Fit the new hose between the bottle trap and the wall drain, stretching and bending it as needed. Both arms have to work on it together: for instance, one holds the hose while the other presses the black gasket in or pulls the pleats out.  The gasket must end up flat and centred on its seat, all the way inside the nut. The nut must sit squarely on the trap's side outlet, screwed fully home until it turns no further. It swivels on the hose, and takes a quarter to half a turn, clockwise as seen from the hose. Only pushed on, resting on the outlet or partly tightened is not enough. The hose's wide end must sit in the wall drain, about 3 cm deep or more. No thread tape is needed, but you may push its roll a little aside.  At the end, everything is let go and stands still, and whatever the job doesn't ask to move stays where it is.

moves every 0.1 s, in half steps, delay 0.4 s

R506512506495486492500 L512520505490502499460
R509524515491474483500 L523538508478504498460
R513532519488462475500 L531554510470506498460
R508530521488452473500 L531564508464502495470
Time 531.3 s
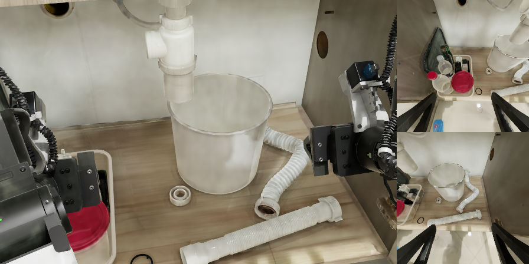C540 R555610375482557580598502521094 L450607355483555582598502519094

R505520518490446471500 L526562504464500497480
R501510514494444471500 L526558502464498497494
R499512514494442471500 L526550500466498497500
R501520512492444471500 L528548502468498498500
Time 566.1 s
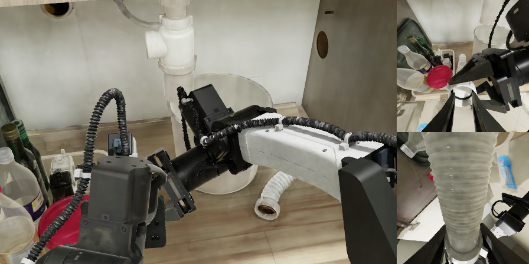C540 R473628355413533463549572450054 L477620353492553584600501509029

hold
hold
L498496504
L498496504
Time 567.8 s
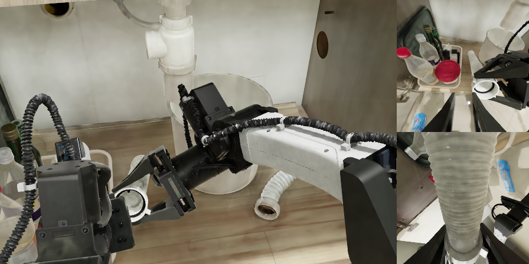C540 R473627356413535465549574453054 L464620349489556582597487522029

R503534510538484479490 L512480551524534448500
R503528512540486481490 L508470555528528450500
R501526510540486481490 L505466561528524448500
R499526510542486481490 L501466566528518448500
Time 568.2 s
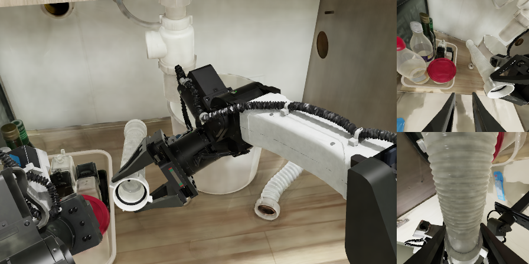C540 R474623358416545469553581474054 L458623352511553584589457516029

R499520510543486483490 L503464568526516448500
R499514512545486483490 L505466571524516446500
R501506512547486485490 L509474573522516444500
R501498512549488488490 L517480573520516443500
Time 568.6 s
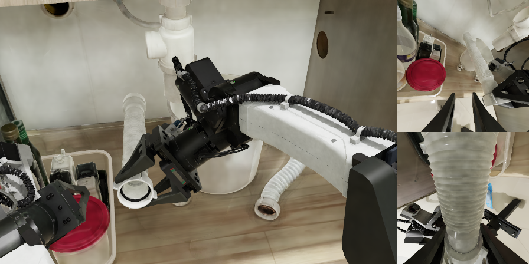C540 R475625360420555475558581492054 L456624362529543586575434507029

R502494506539490491490 L523482570518516443540
R500490504529492494490 L523482568518516443540
R498492504520494496490 L525478566518514443533
R496496504514496497490 L527476564518514445514
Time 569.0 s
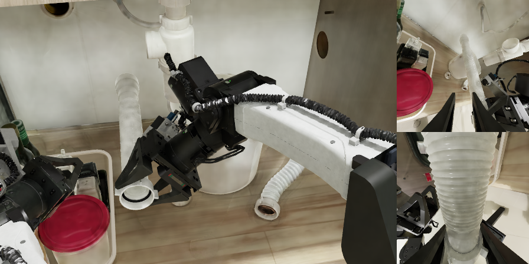C540 R475628362425564482564577509054 L453621374539527588556417501029

R494496502512496497490 L532474557518514445507
R494494502510496499490 L530472548518514451500
R494494502510496499490 L524476528515510463500
R496492504508498501490 L523478518512506477500
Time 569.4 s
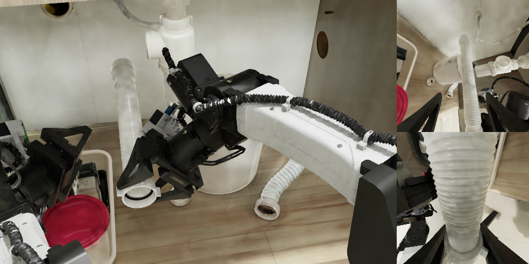C540 R476627362427567486565575516054 L454621386545512588534406496078

R498492504 L521478516509502487500
R498494502 L521486518507502492500
R498494502 L516496521504500494500
R498494502 L508496521
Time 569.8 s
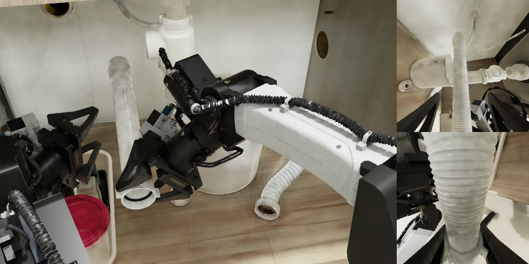C540 R476627362428568487565573520054 L458619395551495586509401489081

R498496500 L507494519504500496500
L507492517
L507496517
L509498517
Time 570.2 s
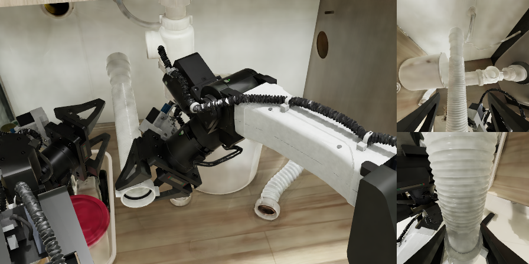C540 R475627363428568488565573521054 L461618398552492585505401487081

L505498510
L504500506
hold
hold
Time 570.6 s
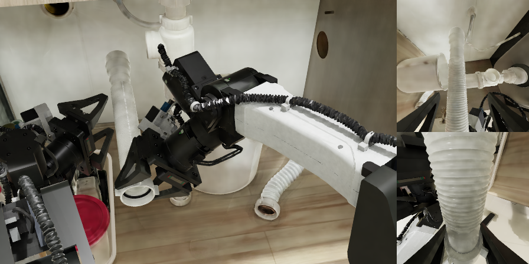C540 R475626362428568488565573521054 L462617401552490585504401487081

hold
hold
hold
hold
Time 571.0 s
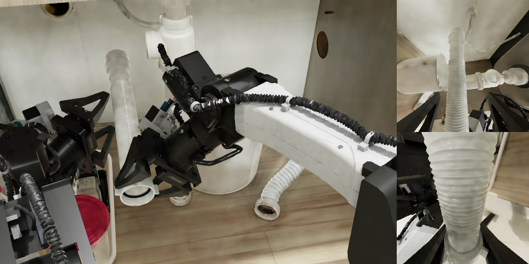C540 R475626363428568489565573522054 L463617401551490585504401486081

hold
hold
hold
hold
hold
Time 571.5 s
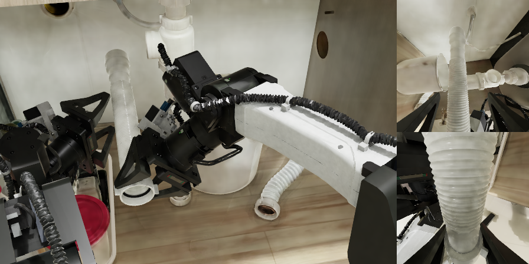C540 R475626363428568489565573522054 L463617402552490585504401486081

L507504519498502498500
L513506537496504498500
L518508550494504498500
L516512549492502497500
L509516537488500497500
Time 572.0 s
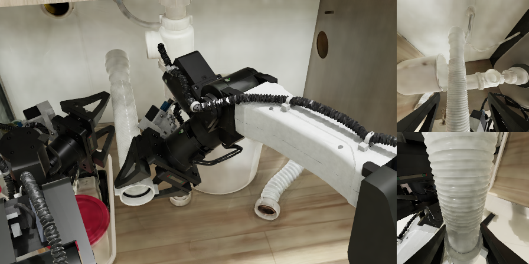C540 R475626363427568489565573522054 L463617402552489585504401485081

L504522532486498497500
L502524528486498497500
L502524528488500497500
L502526524488500497500
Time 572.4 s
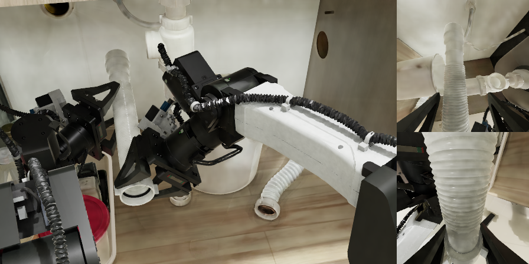C540 R475626363427568489565573522054 L467616410555489583503401484081

L502524522488500499500
L501522516490498499500
L499518512492498499460
L498518506492498499460
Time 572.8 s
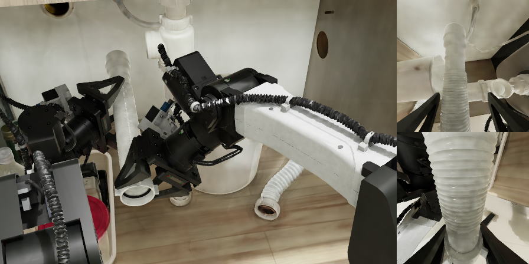C540 R475627363428568488565573521054 L468617413556490582502401486081

L496518506492498499460
R502504500 L498510502494500502460
R502504500 L498510502494500502460
R502504500 L498510502494500500460
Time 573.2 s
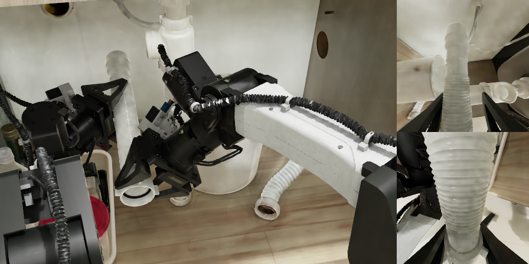C540 R475626362427568489565573522054 L468618415555491583501401488042

R502504500 L498510502496498500460
R502504500 L496510500
R502504500 L496508500
R502504500 L496506500
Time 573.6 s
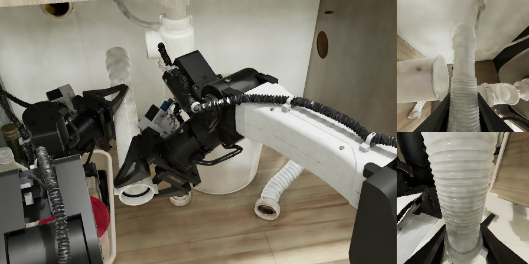C540 R475626363427568489565573522054 L468618415556492583502401489040

R502504500 L496506500
R502504500 L496504500
R502504498 L498504500
R502504498498498500527
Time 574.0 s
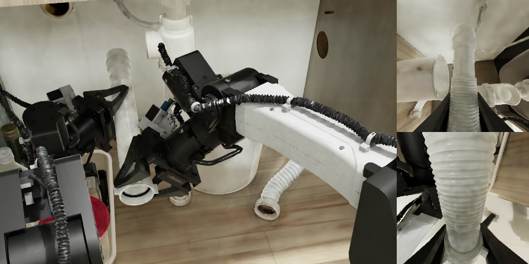C540 R475626363427568489565573521054 L469619415556493583502401490040

R500504498498498500527
R500504498498498500523
R500504498 L502498496
R502506500 L504496494
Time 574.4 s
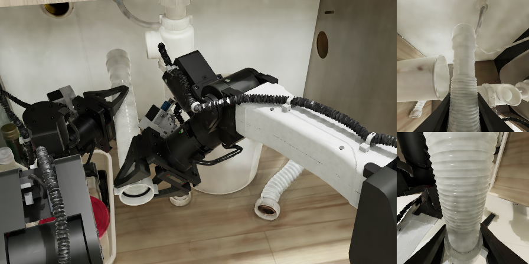C540 R475626363427568489565573521056 L468619416556493583502400490040

R502504500 L504496494
R506502502502502498500 L504496494
R510498501508504501500 L504496496
R510496503510504501500 L504494496
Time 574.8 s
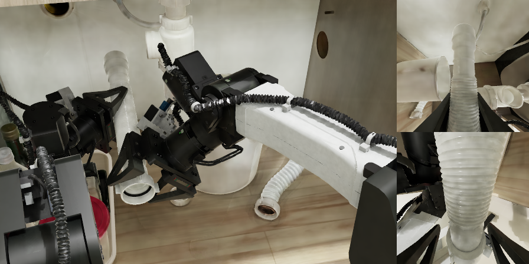C540 R475626362427567488564574523080 L468620416554494584502400492040

R510496503510504501500 L504492496
R505486508512504503500 L502494496
R503484508512504503500 L502494496
R503486510512504503500 L502496498
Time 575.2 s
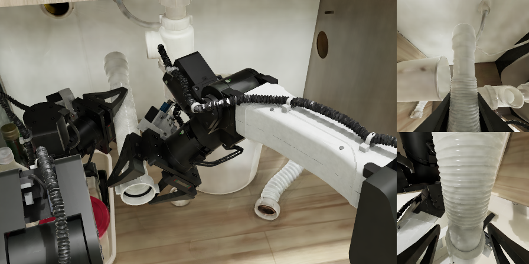C540 R476627361428568487565573522080 L468620416554494584502400492040

R503486510512504503500
R503486510510504503500
R501492508508504503500
R501498508
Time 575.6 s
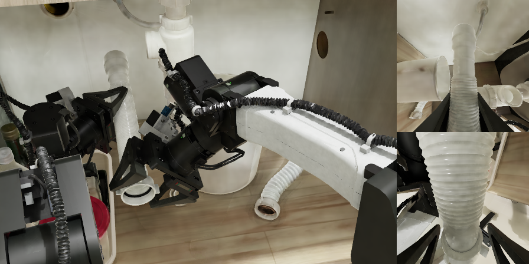C540 R476627361428568487565573522080 L468620416554493584502400491040

R502502506
R500502504
hold
hold
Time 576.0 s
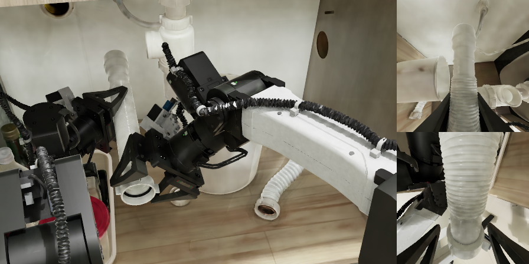C540 R476625362426567491564573525080 L468619416554493584502400491040

hold
hold
R504498506490500497494
R505494510484500495494
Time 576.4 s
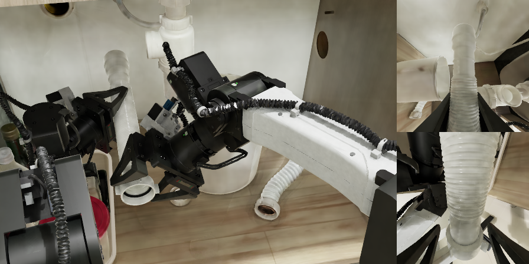C540 R476625362426567492564573525080 L468619416554493584502400491040

R505494508484500497500
R498498502486496497500
R497504490486494497500
R495504490488494499500
R493502489490494499460
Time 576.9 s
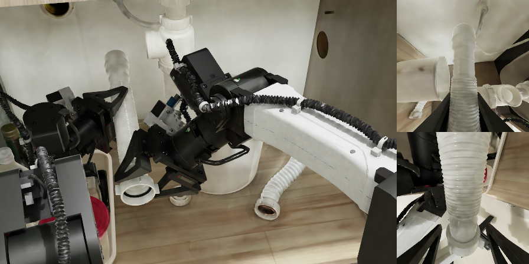C540 R477624365427568493565573523074 L468619416554493584502400491040

R493502491492494499460
R493502491492494499460
R494502494494496502460
R494502494496496502460
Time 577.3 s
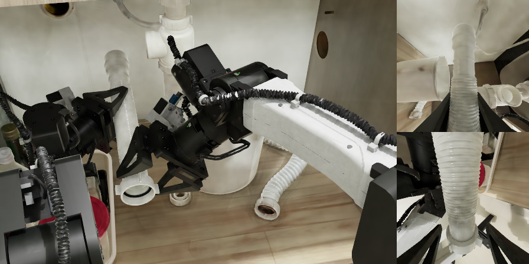C540 R478624365427568491566573521056 L468619416554493584502400491040

R496502494496498502460
R496502494
R498502498
hold
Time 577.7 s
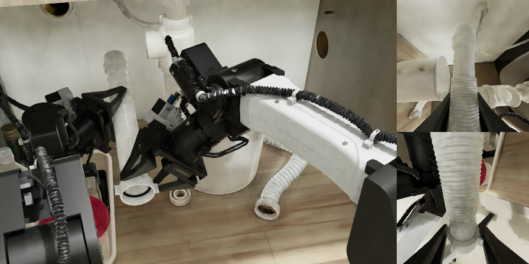C540 R477624364428568489566573520055 L467619416554493584501400491040

hold
hold
hold
hold
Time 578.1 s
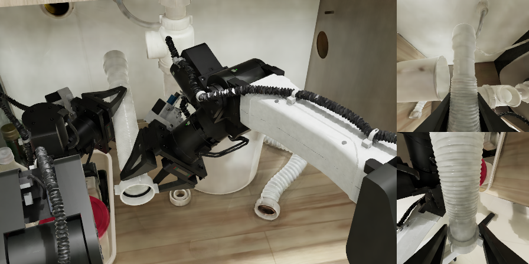C540 R477624364427568489565573520055 L467619416554493584501400491040

hold
R496506504511490489490 L500496500500504498490
R491510507522482480490 L500492502498508494490
R489514511534476472490 L498488502499510492490
R489516517546470469490 L500482504499514488490
R488514521556468470490 L504478504497518486490
R488514525560468470490 L506476504495518484490
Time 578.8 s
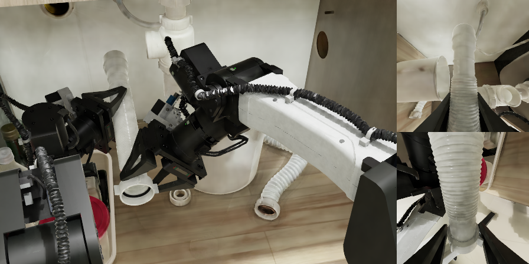C540 R477624364429569487566572520055 L467619416554493584501400491040

R488514525564468471490 L504476504493518481490
R488514529566470473490 L501478508491516481490
R485512533568472473490 L497478512490516479490
R485510535570474475490 L491480513488512479490
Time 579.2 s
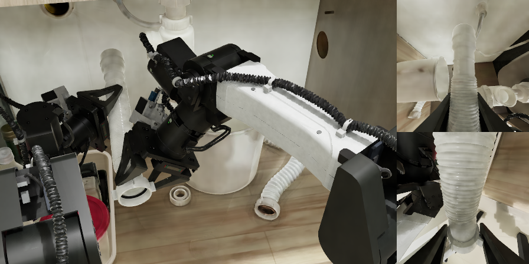C540 R475626365442581490573557537054 L466618416556491582499400491040

R483504537572478477490 L483480517486508479490
R485502537572480477490 L477482518484504479490
R489494537572486479490 L474484524482502479490
R495484538572490479490 L472484528478502476490
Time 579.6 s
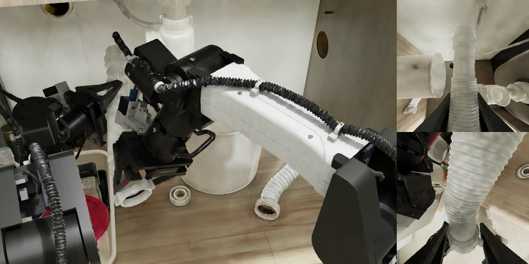C540 R475629368454589505575536556054 L466616416561490578493401492040

R499472540572494477490 L463486533476498476490
R503464538570498475490 L453494539472494476490
R509452541567500469490 L443500544468488476490
R515444543563504463490 L436504547468486476490
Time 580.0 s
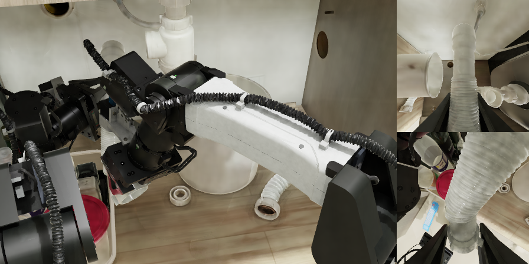C540 R472632373463589528575511565054 L464612418562489577490401494040

R520432550555504456490 L430504549470484478490
R520426554552504448490 L422506552471480480490
R526426558547502441490 L418512550473480482490
R532420559547500437490 L422520546475482482490
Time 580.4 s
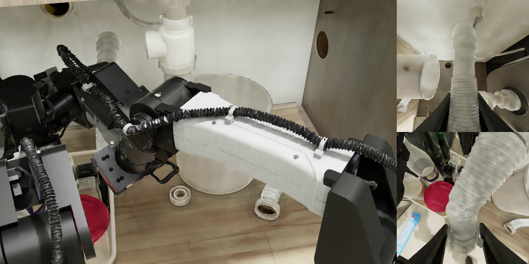C540 R471628378472581551576486564053 L461609422562491578486401499040

R536416557547496435490 L431522543477486482490
R538408555547492435490 L437522537483490487490
R538402553549490437490 L441518534489492491490
R534396551551486440490 L446516530492494493490
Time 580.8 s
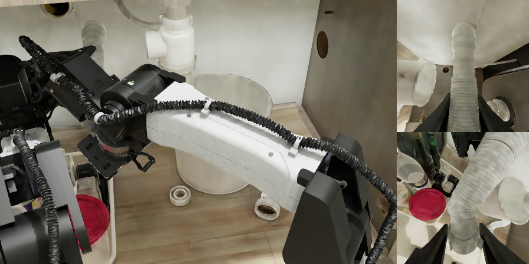C540 R468621385486576563569462561053 L453604427556492582482402502040

R532394551555484442490 L450516528494496496490
R530392548554482444490 L454516527496498496490
R524392548556480448490 L454516525498498496490
R521390546556478454490 L454514521500500496490
